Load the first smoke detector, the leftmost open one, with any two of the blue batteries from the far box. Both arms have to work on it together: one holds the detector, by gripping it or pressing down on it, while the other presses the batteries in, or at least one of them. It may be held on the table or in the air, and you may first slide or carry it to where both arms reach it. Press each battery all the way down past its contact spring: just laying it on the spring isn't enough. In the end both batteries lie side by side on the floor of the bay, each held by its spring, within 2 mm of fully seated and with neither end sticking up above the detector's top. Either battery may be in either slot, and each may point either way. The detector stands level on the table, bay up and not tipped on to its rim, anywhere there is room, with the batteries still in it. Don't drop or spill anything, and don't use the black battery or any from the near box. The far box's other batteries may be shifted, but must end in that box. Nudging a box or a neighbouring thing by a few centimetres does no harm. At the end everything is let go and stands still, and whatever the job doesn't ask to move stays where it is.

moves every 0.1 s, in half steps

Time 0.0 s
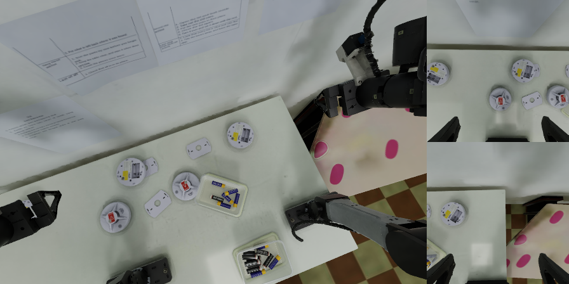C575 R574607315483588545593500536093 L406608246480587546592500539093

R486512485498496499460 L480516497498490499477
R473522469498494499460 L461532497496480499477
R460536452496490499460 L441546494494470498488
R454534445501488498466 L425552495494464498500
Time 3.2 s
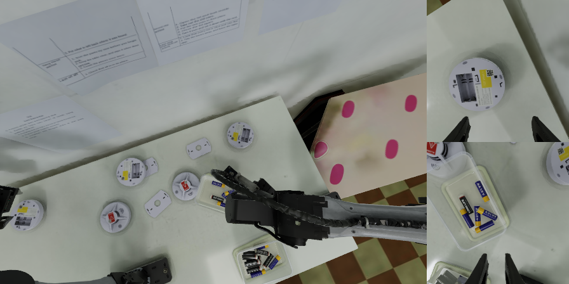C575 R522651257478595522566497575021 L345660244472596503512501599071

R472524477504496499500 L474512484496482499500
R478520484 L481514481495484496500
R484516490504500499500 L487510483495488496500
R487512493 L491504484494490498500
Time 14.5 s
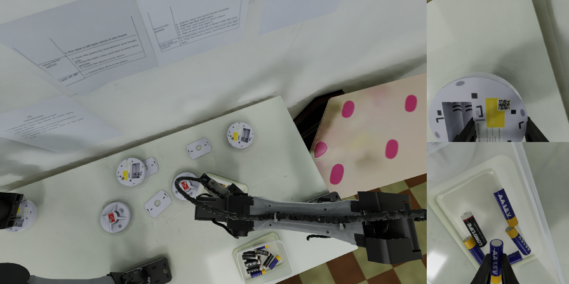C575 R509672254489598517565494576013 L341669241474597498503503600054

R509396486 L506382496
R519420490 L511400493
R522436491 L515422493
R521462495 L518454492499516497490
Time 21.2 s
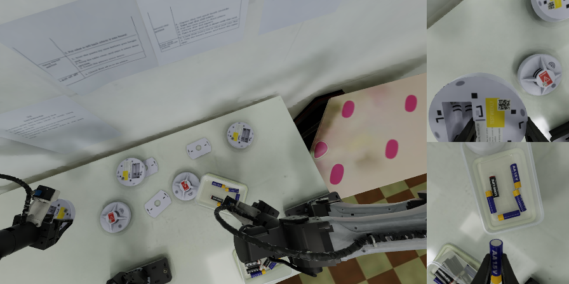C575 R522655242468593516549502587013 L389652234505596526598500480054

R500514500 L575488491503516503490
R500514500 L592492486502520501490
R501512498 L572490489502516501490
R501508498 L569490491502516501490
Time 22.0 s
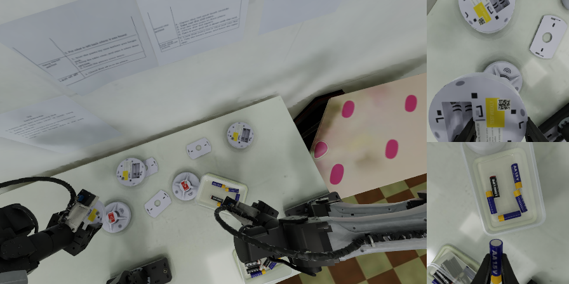C575 R522656242468593516549502587013 L412651233510596526590502457054

R502506501 L574498495498522499490
R502506501 L578500496498526499490
R502506501 L581496499498530499490
R502506501 L580496503498534499490
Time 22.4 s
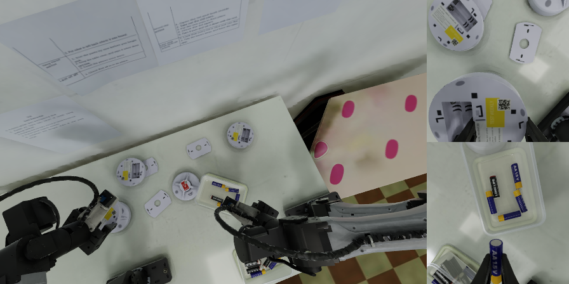C575 R522656242468593516549502587013 L424651235515596524581502441054

R502504501 L585498507498540499490
L585500505498542499490
L584500498499542502490
L581500493499542502490
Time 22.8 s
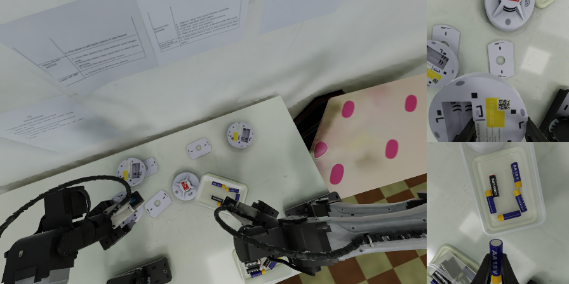C575 R522657242468593516549501587013 L439651238521596518562501421054

L579500486499542502490
L577498481499542502490
L575498474499542502490
L575498467499542502490
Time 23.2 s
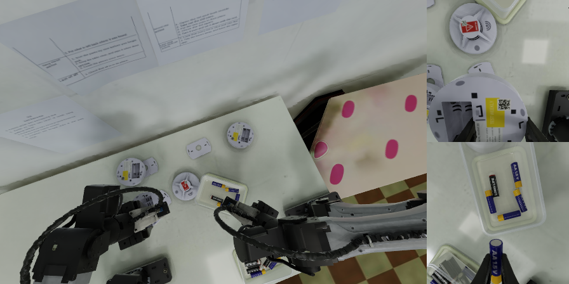C575 R522657242468593516549501587013 L453651237525596512538501407054

L575498463499542502490
L574498460500544500490
L570498457500542500490
L569500455502542501490
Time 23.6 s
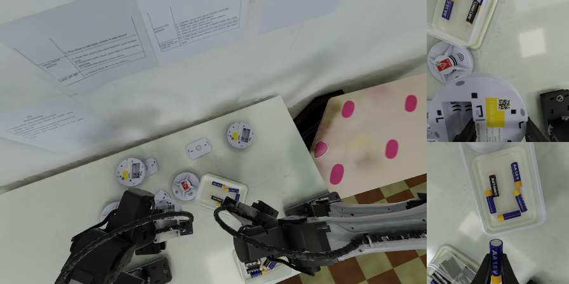C575 R522657242468593516549501587013 L466651231527596504510501401054

L571500451502544501490
L569502450502542501490
L543502469502526501490
L541502468499524502490
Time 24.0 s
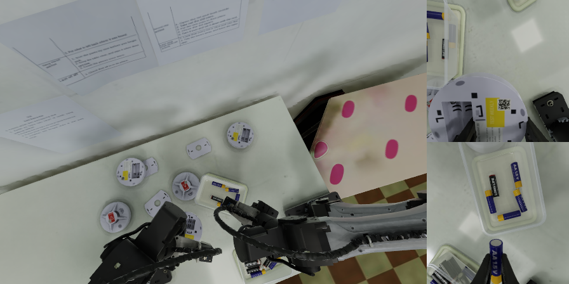C575 R522657242468593516549501587013 L477652224528596497485501401054

L547502464502528501490
L543500469502524501490
L548498466504528499490
L553496466504530499490
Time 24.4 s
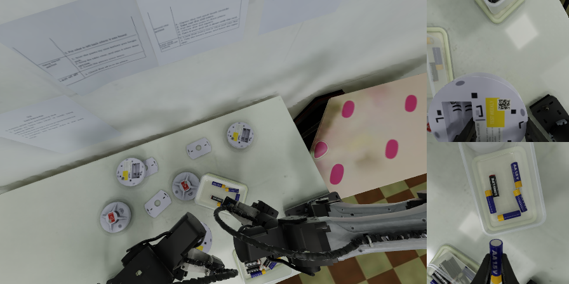C575 R522657242468593516549501587013 L485653218525596490468499405054

L547494474505524498490
L545510480506522496490
L542526483506518496490
L535554485505516498490
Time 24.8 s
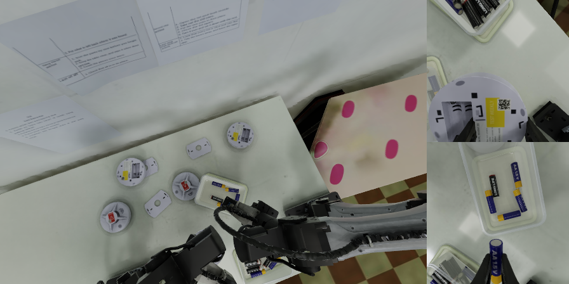C575 R522657242468593516549501587013 L492656213524596487453500412054

L519572490503508499490
L506556502
L509546510506498496490
L513538511506498494490
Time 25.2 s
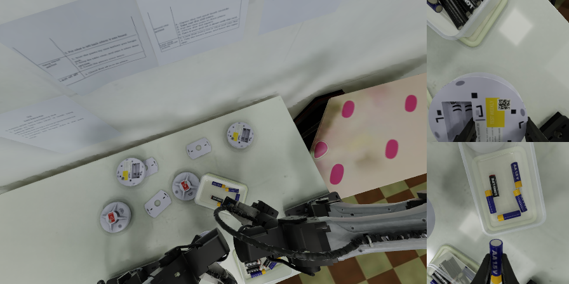C575 R522657242468593516549501587013 L493666211523596486451499413054

L507542509506498496490
L504538506505498498490
L504522506506498496490
L506518506505498498490
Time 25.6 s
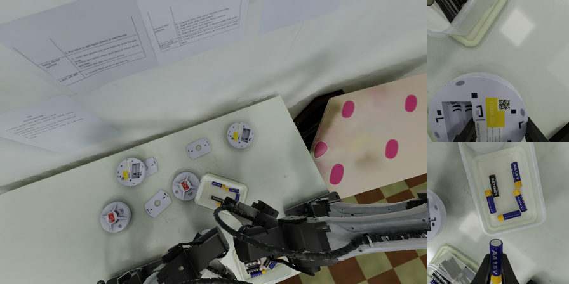C575 R522657242468593516549501587013 L493671211524596486451500413054

L504518506
L501520504
L497522503
L497520503
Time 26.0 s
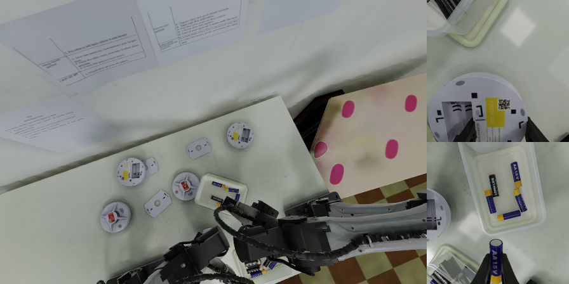C575 R523657242469593517549501587013 L494674212524596487451500413054

L499520502
L499516502
L499510504
L497504503
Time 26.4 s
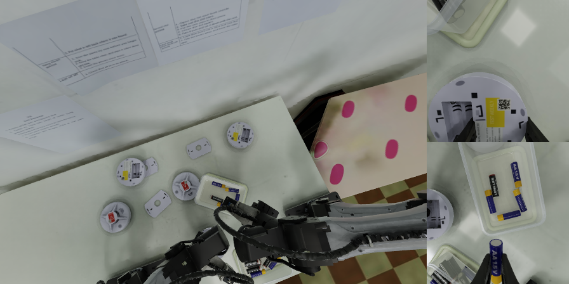C575 R523657242469593517549501587013 L494676212524596487451501413054

L497502501
L496502501
L496502501
L494502500
L496502501
L496502501
L496502501
L494502500
L494502500
L496502501
L496502501
L495500502
L495500502
L495500502
L496500501
L496500501
L496500501
L495502502
L495500502
L496500501
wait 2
L497500503
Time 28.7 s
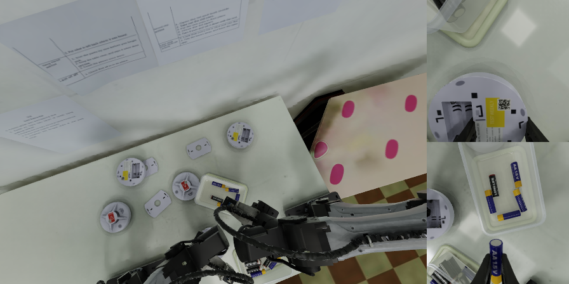C575 R523657242469593517549501587013 L494676212524596487451501413054

L497500503502498501514
L497500501503498499513
L497500501503498499509
hold
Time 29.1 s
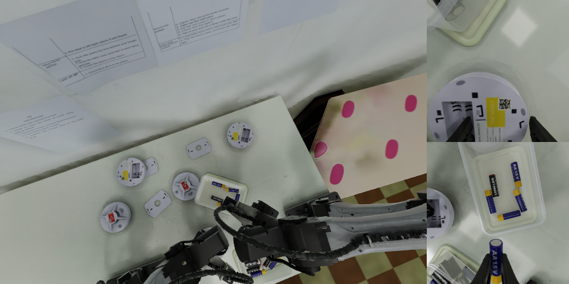C575 R523657242469593517549501587013 L494677212524596487452501413066

hold
L497496501
L497474501
L497454501
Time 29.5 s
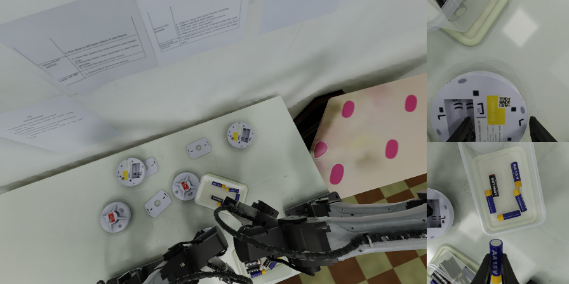C575 R523657242469593517549501587013 L494676212525596488452502412066

L499436502508498501500
L503424503516496497500
L502446501527494497500
L497472501536490496500
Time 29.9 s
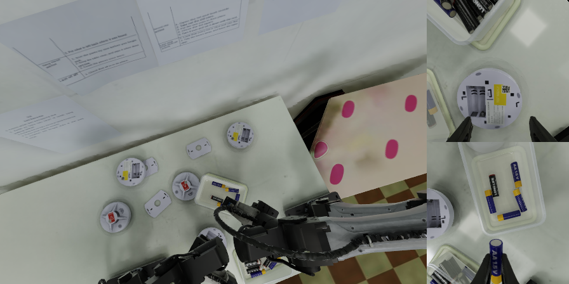C575 R523657242469593517549501587013 L495666211529596497452512413066

R481502487498498506490 L496490505542488496460
R463504474493498513490 L493502513546486495460
R437506456490496522490 L502500520548484491460
R419502446486496529490 L508494526546484489474
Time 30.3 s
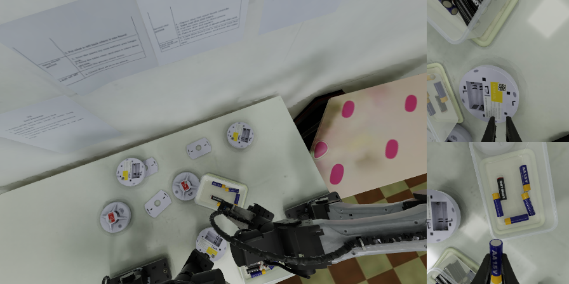C575 R518658239465593515547503588013 L493666209531594517453530417007

R419500446485498531490 L511492527540484489486
R416498445483498530490 L511490527538486488500
R411496441482498532490 L510490525539486486500
R408496437482496532490 L510488520539488486500
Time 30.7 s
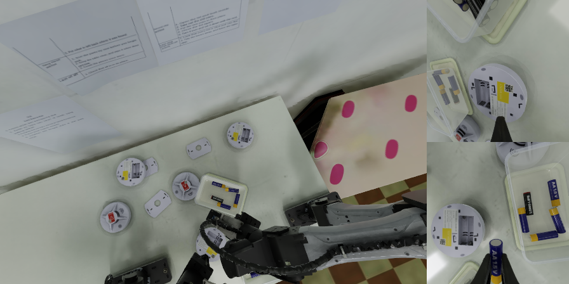C575 R508661232456589511544511589013 L494666209534588533457546423000

R428490451484498526490 L510486520529490489500
R434490453484498526490 L511488523529488489500
R441494456485498524490 L509492522528490487500
R445500453486496522490 L508496518529492489500
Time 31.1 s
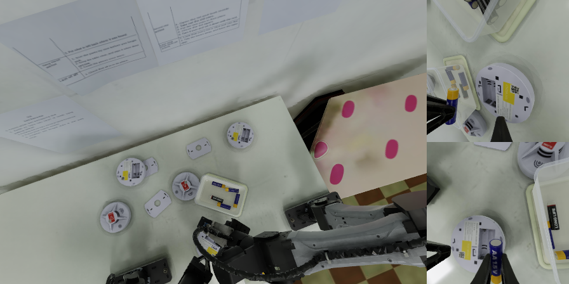C575 R501662227448585507542518589013 L494667209536582544459557428000

R452504457487496519490 L507494517527492489500
R461500465488498517490 L511488517523492489500
R475504474489498513490 L509494516521492488500
R484508479492498510490 L509498516520494490500
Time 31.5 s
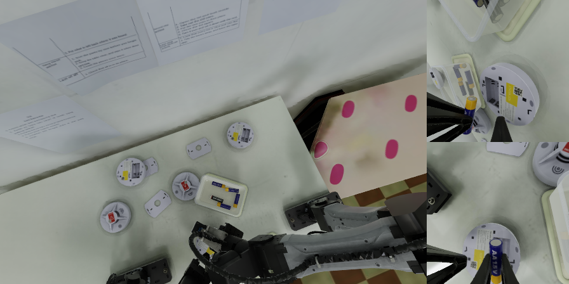C575 R496663224443582504540523589013 L494667210538576552462564434000

R493516483494498506490 L505504515522494491500
R500522483494498504490 L508504513522494491500
R501524485495500502490 L508502513522494491500
R500522487494500504490 L510500514523494489500
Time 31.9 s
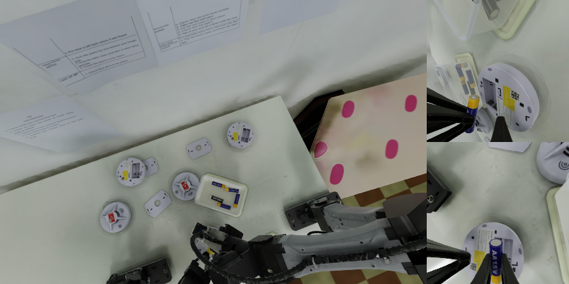C575 R496666223443582503539523589013 L494669210539572558462570439000

R498516489494500504490 L508496513519494490500
R497510490494500504490 L509492512513494492500
R495504490494500504490 L509488512509494493500
R497504490 L507490511506494494500
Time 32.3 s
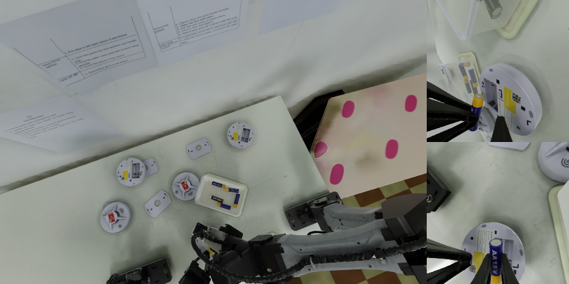C575 R496667222442582503539524589013 L494670210540569561464573442000

R499504491 L507490509506496494500
R499506491 L506492508506496496500
R499506491 L506492508506496496500
R499506491 L504492508506496496500
R499506491 L504492508506496496500
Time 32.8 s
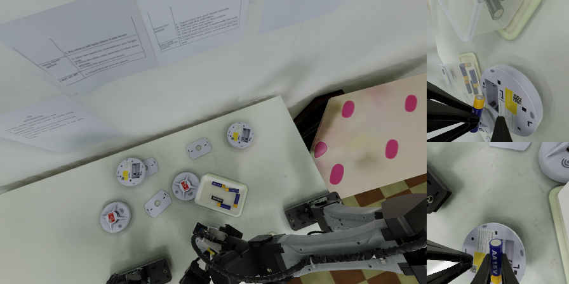C575 R496666222442581503539525589013 L495670210541568561464573442000

R501506492 L504492508506496496500
R501506492 L504492508506496496500
R500504494 L504492508506496496500
R498502493 L504494508505496498500
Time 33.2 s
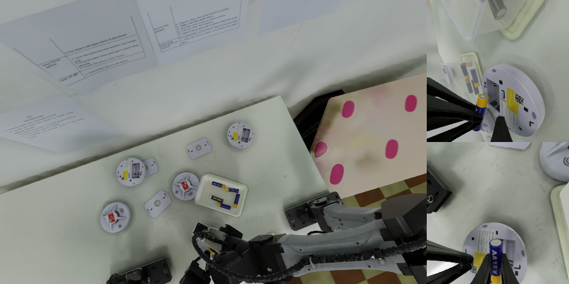C575 R496667222441581503539525588013 L495669210541568561465574442000

R500502494 L504494508505496498500
R499502496 L502496505
R501502496 L502496505
R499502496 L502496505
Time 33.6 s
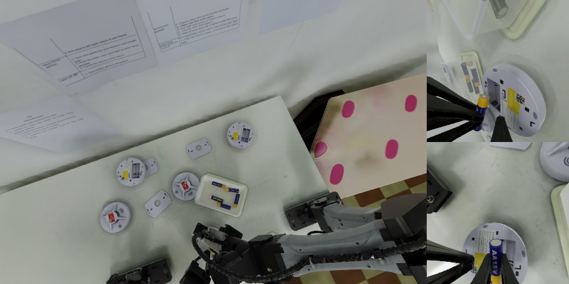C575 R496667222441581503539525588013 L495669211541567562466574442000

R499502496 L504496506
R501502496 L505496504
R501502496 L503496503
R501502496 L502496505
R501502496 L502494505
R501502496 L502494505
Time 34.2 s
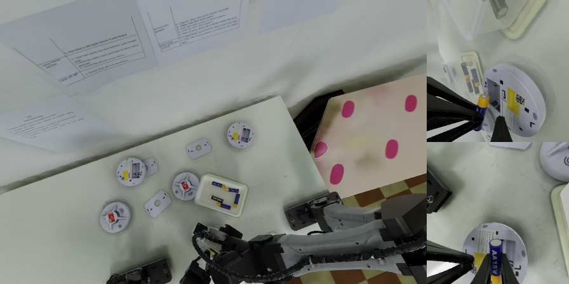C575 R496667222441581503539526588013 L495669211541567562466574442000

R501500496 L503494503
R499500496 L502494505
R499498496 L502494505
L502494505
R502504494 L502494505
R505508493499500497490 L502494505
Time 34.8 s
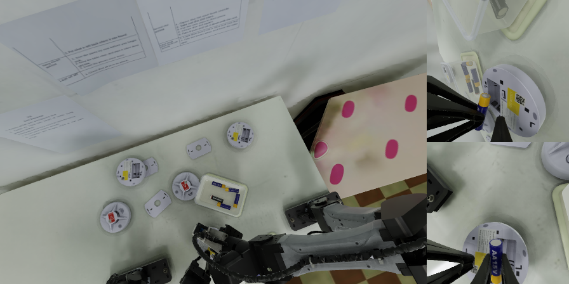C575 R496668222441581502539526588013 L495669211541567562466574442000

R505510491 L502494505
R505512493 L503496503
R504514495 L504496501
R505516498 L504498501
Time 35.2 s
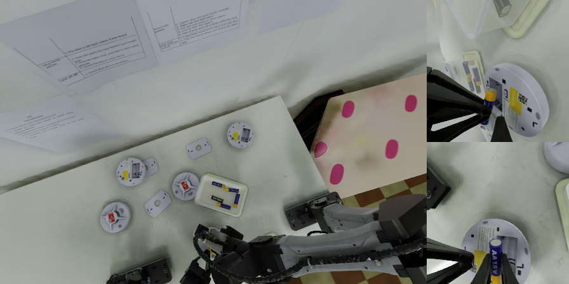C575 R497669221442582501539526588013 L495669211540566563467575443000

R503518497
R503516497
R501516496
R499510496
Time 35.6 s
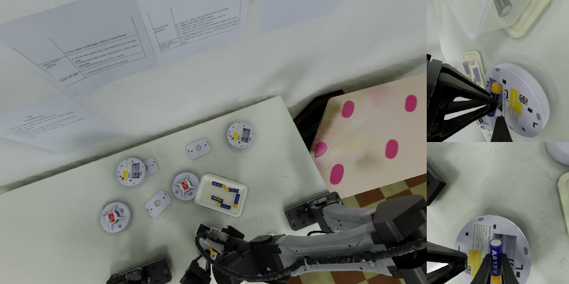C575 R498672220443582501539526588013 L495669211540566563467575443000

R499504497
hold
hold
hold
R498500499500500500514 L502510501
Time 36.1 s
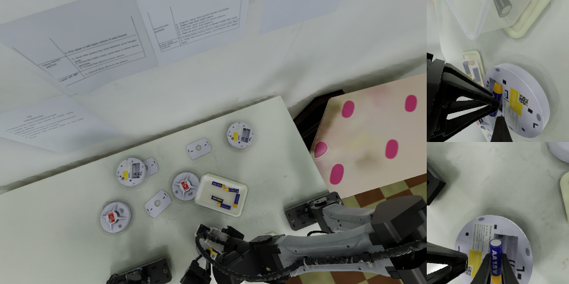C575 R498673220443582501539526588014 L495669211540566564467575443000

R498500499500500500507 L503524503500502500500
R500482500495500490505 L501530503
R502464501490498480500 L497532501
R501452498485498469500 L492530499498504506500
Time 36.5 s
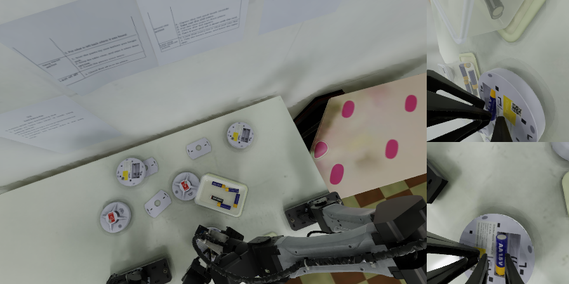C575 R497670219446584498540527588020 L496673211541566563467575443000

R500450500482498466500 L485530495495504509500
R511472504483498458500 L477534492493506514500
R523498506484496454500 L474538491490506518500
R530510504489494460500 L476536491490506516500
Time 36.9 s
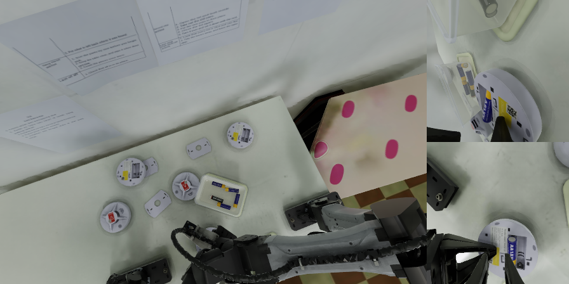C575 R494664220457590491544529585020 L495674211541566563466575444000

R528516504489494464479 L476536491490506516500
R521516501488494468479 L474534491492506516500
R510512501487494470495 L474534491491506518500
R508512501490496480500 L474534491491506518500
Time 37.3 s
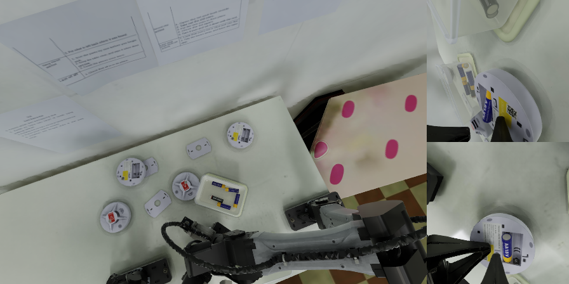C575 R495667220470594486548527584000 L495674211541565564466576444000

R511510500495494485500 L474534491491506518500
R513512498497496490500 L474534491491506518500
R511510500498496493500 L474534491491506518500
R510506501498496493500 L474534491491506518500
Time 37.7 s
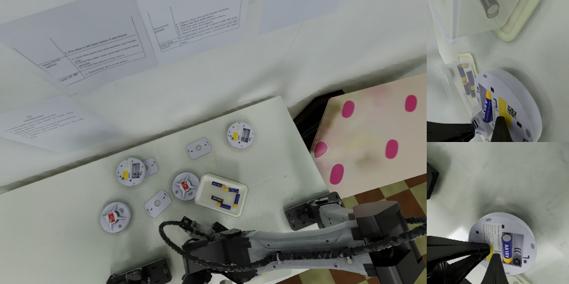C575 R495669220472595485548527584000 L495674211541565564467576444000

R509506503498498493500 L472534490490506518500
R509506503499498496500 L472534490490506518500
R509506503499498496500 L472534490490506518500
R509506503499498496500 L472534490490506518500
R508504503498498495500 L472534490490506518500
R508502503498498495500 L474534491490506518500
R508502503499498496500 L474534489490506516500
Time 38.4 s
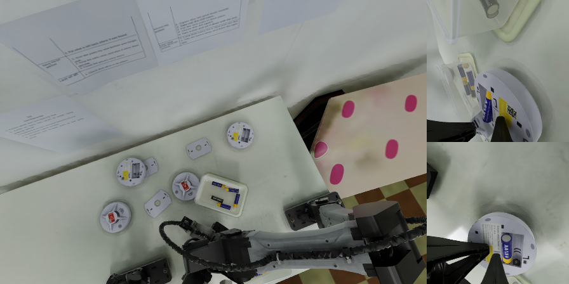C575 R495669220472595485548527584000 L495674211541565564466576444000

R507502505 L474534489490506516500
R507502505 L474534489490506516500
R508502503499498496500 L474532489490506518500
R508502503498498495500 L474534489490506518500
R508502503498498495500 L474534489490506518500
R508504503498498495500 L474532489490506518500
R508502503 L474534489490506518500
R507502505 L474534489490506518500
R507502505 L474532489490506518500
R507502505 L474534489490506518500
R507504505 L474534489490506518500
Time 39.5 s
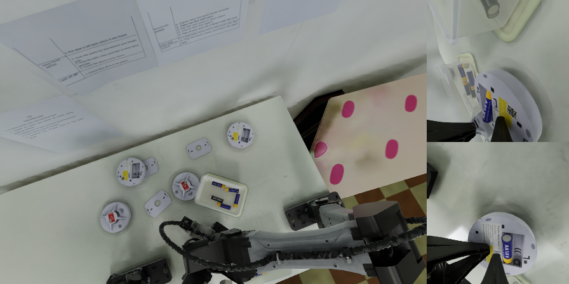C575 R495669220473595485548527584000 L496674211541565564467576444000

R507504505 L474532489490506518500
R507502505 L474534489490506518500
R508504503 L474534489490506518500
R508504503 L474532489490506518500
R507502505 L474532489490506518500
R507502505 L474532489490506518500
R507504505 L474534489490506518500
R508504503 L474534489490506518500
R508504503 L474534489490506518500
R508504503 L474532489490506518500
R508502503 L474532489490506518500
R507504505 L474532489490506518500
R507504505 L474532489490506518500
R507502505 L474534489490506518500
R508504503 L474534489490506518500
R508502503 L474534489490506518500
R508502503 L474532489490506518500
R508502503 L474534489490506518500
R508504503 L474532489490506518500
R508502503 L474532489490506518500
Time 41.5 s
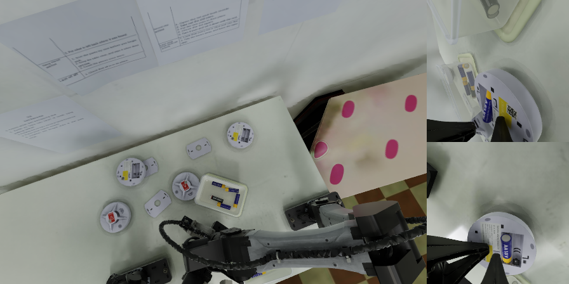C575 R496669220473595484547528584000 L496674211541565564466576444000

R506502502 L474534489490506518500
R506502502 L474532489490506518500
R503502503 L474534489490506518500
R503502503 L474532489490506518500
R507508505 L474534489490506518500
R509514505 L474532489490506518500
R511520506 L474534489490506518500
